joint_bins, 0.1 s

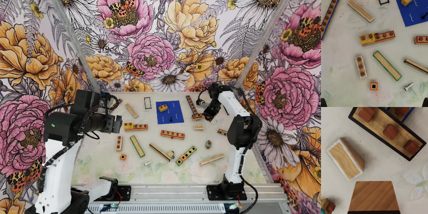R joints 4 121 111 -78 -1 -43, 414 -274 113, 3 1 -100, 73 -68 1, 31. L joints -12 68 107 -93 -1 -2, 214 263 363, 58 -11 -81, -18 -98 0, 92. Camera -124 54 866, 64 -1 -77, -1 -100 1

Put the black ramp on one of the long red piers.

141 125 124 130 129 128 0 128 128 128 128 128 128 255
